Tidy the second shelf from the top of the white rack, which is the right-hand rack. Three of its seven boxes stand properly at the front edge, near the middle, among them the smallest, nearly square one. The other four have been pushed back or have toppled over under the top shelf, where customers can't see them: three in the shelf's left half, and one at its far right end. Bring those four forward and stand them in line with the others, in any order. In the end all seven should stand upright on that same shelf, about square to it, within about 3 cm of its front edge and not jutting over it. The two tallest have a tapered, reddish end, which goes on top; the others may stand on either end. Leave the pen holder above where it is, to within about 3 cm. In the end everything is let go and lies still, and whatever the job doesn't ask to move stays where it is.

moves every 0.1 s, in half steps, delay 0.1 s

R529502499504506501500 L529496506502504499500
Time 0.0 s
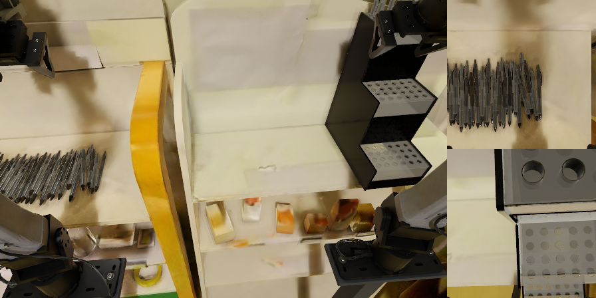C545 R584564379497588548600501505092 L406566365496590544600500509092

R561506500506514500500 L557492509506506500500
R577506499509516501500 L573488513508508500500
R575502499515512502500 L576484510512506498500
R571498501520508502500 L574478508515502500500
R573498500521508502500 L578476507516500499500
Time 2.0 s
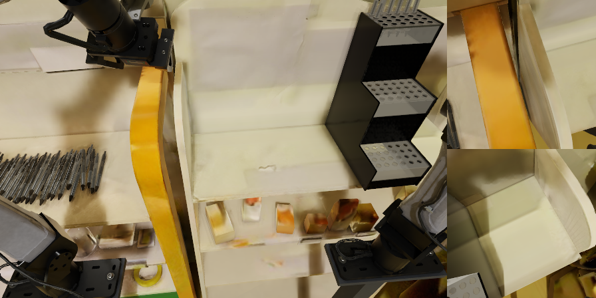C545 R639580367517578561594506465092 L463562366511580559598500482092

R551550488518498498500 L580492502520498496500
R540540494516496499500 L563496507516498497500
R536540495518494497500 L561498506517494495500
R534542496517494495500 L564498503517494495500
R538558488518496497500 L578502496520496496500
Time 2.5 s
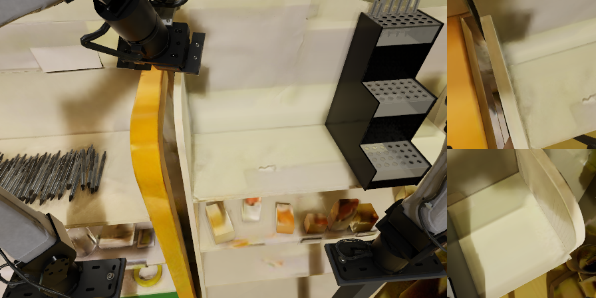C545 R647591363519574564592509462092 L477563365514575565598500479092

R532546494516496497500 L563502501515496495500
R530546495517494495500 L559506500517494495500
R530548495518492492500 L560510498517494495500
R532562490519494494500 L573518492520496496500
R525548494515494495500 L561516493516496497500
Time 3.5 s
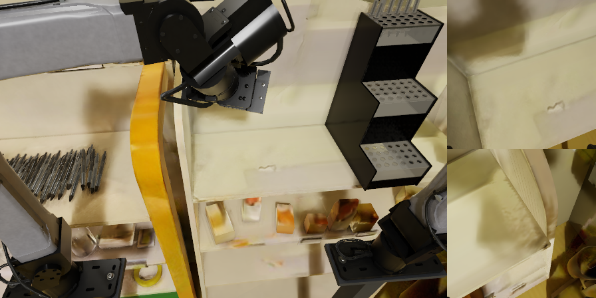C545 R657619353521569569591513460092 L503574357518566573597502474092

R515550493519492488500 L537542492515490493500
R515566487519492488500 L538556488515490495500
R508552491516494491500 L536546489513492496500
R506548494517492488500 L529550491513492496500
R506546494519492486500 L524552490515492493500
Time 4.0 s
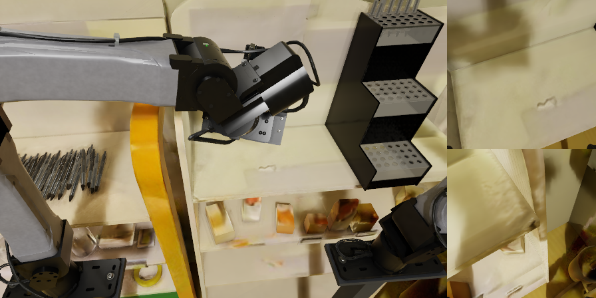C545 R659633349522565572591513460092 L510585353517562576597504475092

R501564489519492486500 L526566483515492495500
R496548493518492490500 L522552489513492496500
R494540500517492486500 L520552490513492494500
R494536506520490483500 L516554491515492493500
R485550507519490486500 L516568484515492495500
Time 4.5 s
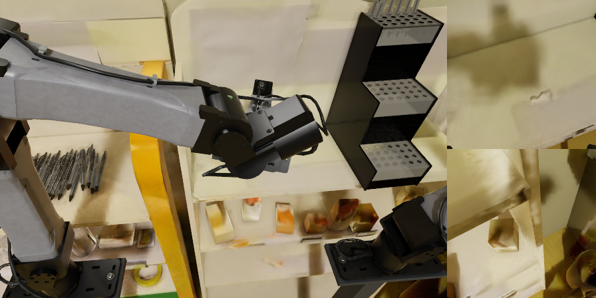C545 R659645346524561576592511461092 L514598349516559579597504477092

R485538507518490490500 L513556488513494496500
R485530511517490488500 L511556488513494496500
R486528515519490486500 L507556489515492493500
R476542518519490488500 L507570483515492493500
R476532516516490491500 L504558486511494496500
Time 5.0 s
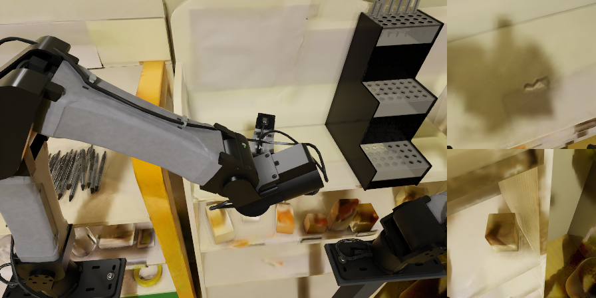C545 R657656347525556579593509464092 L516612345516555582597504478092

R476526518515488489500 L502556487513494494500
R476522522517488486500 L500556487515494493500
R464536526517486488500 L498572482515494495500
R465528522516488491500 L496560487514496498500
R466522525515486489500 L494556487513496494500
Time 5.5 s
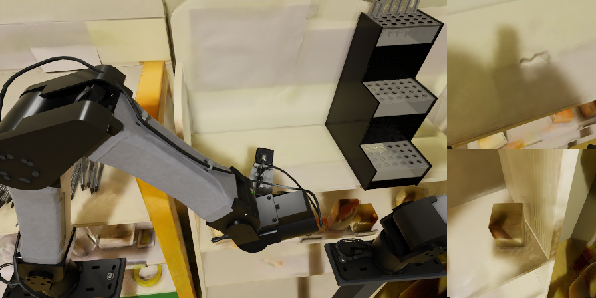C545 R652666348525552582594508467092 L517627341516552584597505478092

R467518527517484486500 L492556488514496491500
R457526530517484488500 L491570484515496493500
R460520527515486493500 L491558486513496496500
R470508524514486491500 L488556489513496496500
R474502523514488491500 L488556489514496491500
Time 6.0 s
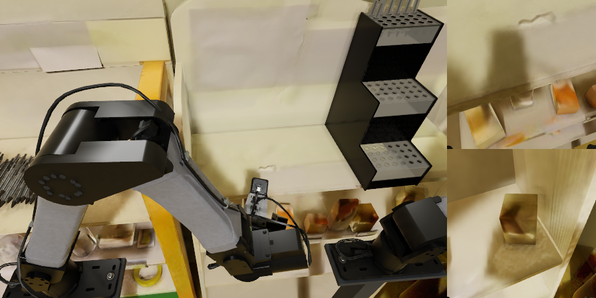C545 R648674350524549584595505470092 L515640337516550585597505478092

R467508523515488493500 L481572485515496493500
R469506520511488496500 L481558487513498496500
R471502520512488498500 L480556490515498495500
R476498518512490498500 L482550491514498491500
R472502519512490498500 L478554490515498493500
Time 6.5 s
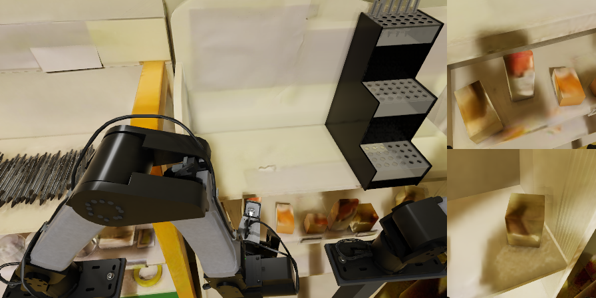C545 R646676352524546586596500473092 L513653334518546587597503478092

R472500517511490501500 L477544493513498496500
R478496515511490501500 L482532495513498496500
R481492514511492503500 L484524497513498496500
R481492512509492503500 L482524497512498498500
R481494512510492505500 L480522498510498499500
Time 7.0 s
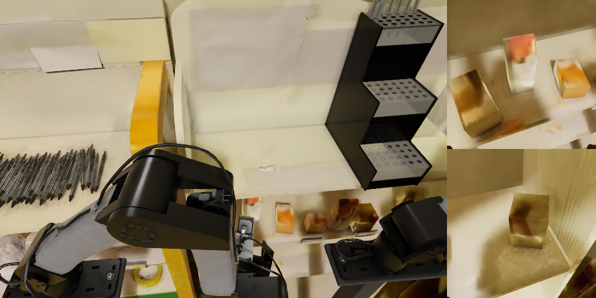C545 R645677352524545586597498474092 L511663332520543588597501477092

R479494513510492505500 L481516500510498499500
R479494513510492505500 L482512502511498501500
R479494513510492505500 L481512500511498503500
R479494513510492505500 L481514500511498503500
R479494513510492505500 L479516500511498503500
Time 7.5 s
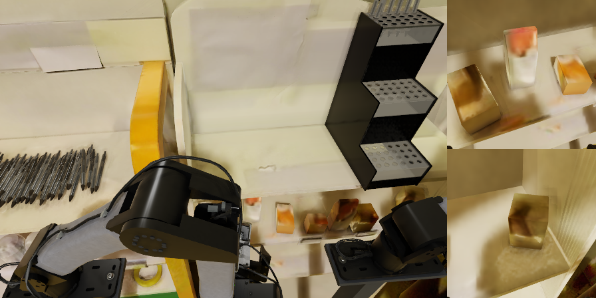C545 R645677352524545586597498475092 L510666331521542588597499477092

R482496510508494506500 L484510501509498503500
R487496506506496505500 L486502502509498503500
R494498502 L488498502509498503500
R496500501 L488498502509498503500
L489498504509498503500
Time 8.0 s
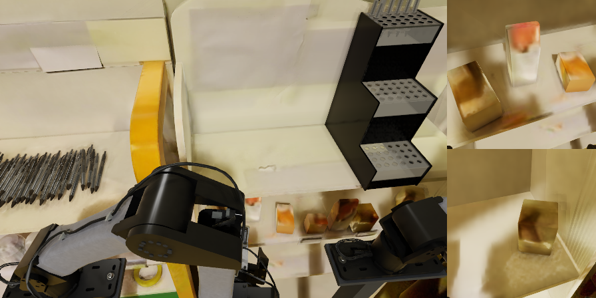C545 R643676354521542588597500477092 L509668331521541589597499477092

L489498504509498503500
L489498504509498503500
L487498504510498505500
L487498504510498505500
L487498504510498505500
L487498504510498505500
L487498504510498505500
L487498504510498505500
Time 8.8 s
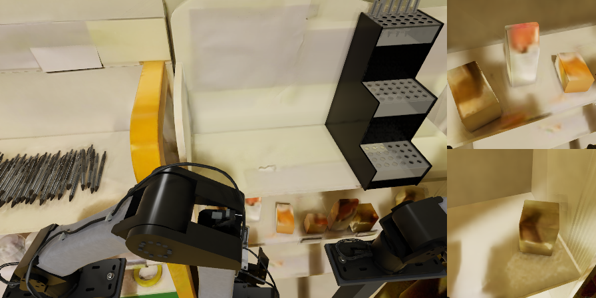C545 R642676354520542589597500478092 L509668331521541589597499477092

L488500502508498504500
L492500500
L496500499
hold
hold
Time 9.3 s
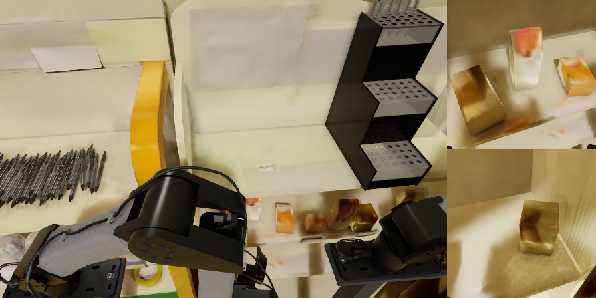C545 R642676354520542589597500478092 L508668331521538590598499478092

hold
hold
hold
hold
hold
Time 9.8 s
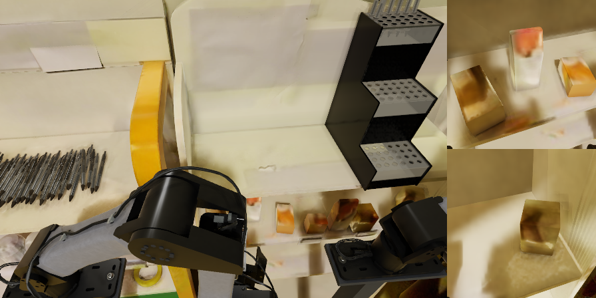C545 R642676354520542589597501478092 L508668331521538590598499478092

hold
hold
hold
hold
hold
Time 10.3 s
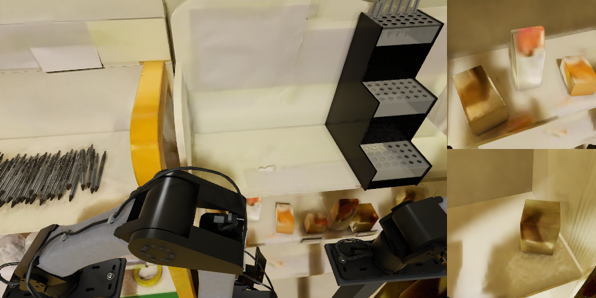C545 R642676354520542589597501478092 L507668331520538590598501478092

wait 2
R509522489497506503490 L525516507494498502488
R516546476494512506490 L548530514489496504488
R524564484486516509495 L568544523483496505493
R532570496478518509500 L566552530478496509500
R537568505473518508500 L554558533478496515500
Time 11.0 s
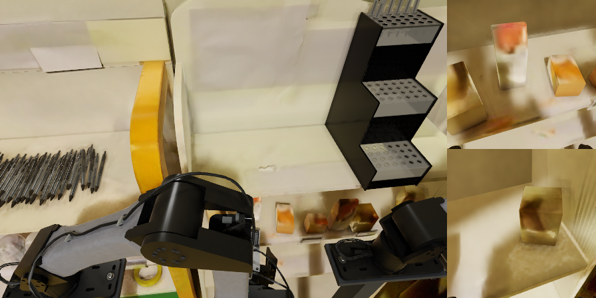C545 R642683353520544587597505475083 L517671332520540590598497480081

R540558527472516505500 L550564532474498519500
R540550542472516505500 L550568532472498519500
R541540544473516502500 L543564530472500519500
R540518542482516495500 L544560534472500517500
R535500533491516490500 L545554536471500515500
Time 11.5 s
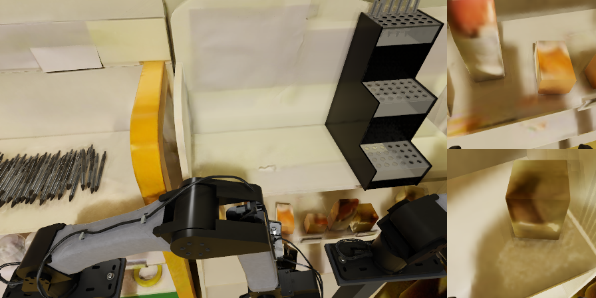C545 R646692362519556581596507473083 L530681339514551585599498484080

R529490526496514489500 L542548533473502513500
R532486523500512485500 L535542533474502512500
R534486521502510485500 L526538530474502512500
R533486519502510485500 L522536524476502512500
R533488513499510484500 L512530517482504510500
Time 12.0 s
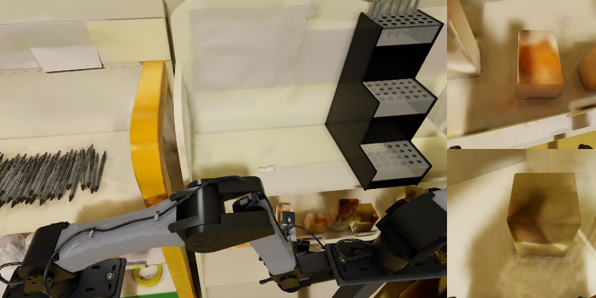C545 R646692368520557580595508470083 L540687345511561579599499487080

R533492511499508484500 L509528516483504507500
R533494511500508485500 L507526515485504507500
R533496511500508485500 L512524517485502505500
R532494507498508486500 L509518514487502504500
R530494507498508486500 L507516515489502504500
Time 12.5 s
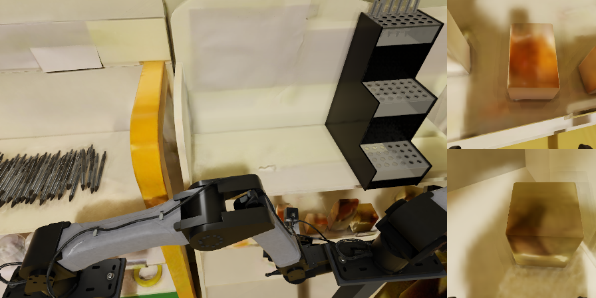C545 R647692371521556580595507470083 L543690348509565575599500487080

R532494507498508486500 L507518515489502504500
R531494505498508486500 L504518513489504504500
R531494505498508486500 L504516513490504503500
R528496504498508486500 L502514514490504503500
R528496504498508486500 L504514511490502503500
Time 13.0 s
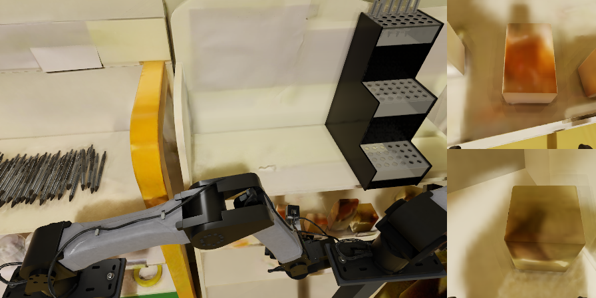C545 R647692372521556580595507470083 L544691349509567574599500488080

R528494502498508486500 L506514511490502503500
R530492501498508486500 L503512510492502502500
R530492501499508484500 L500512508492502502500
R530492501499506484500 L499512509492502502500
R529492499499506484500 L500512508492502500500
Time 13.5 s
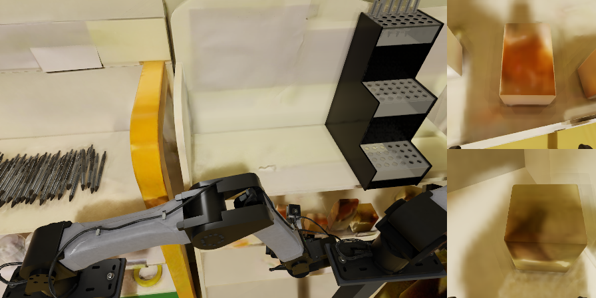C545 R647693372521556580595508470083 L544692350508567573599501488080

R530490501498506486500 L500510508492502500500
R530490501498506486500 L502510508494504500500
R529490499498506486500 L502510508494502500500
R529490499498506486500 L502510508494502500500
R529490499498506486500 L502510508494502500500
R530490501498506486500 L502508508494502500500
R529490499498506486500 L502508508494502500500
R527490500500506485500 L502508508494502500500
R525488500500506485500 L504506505494502500500
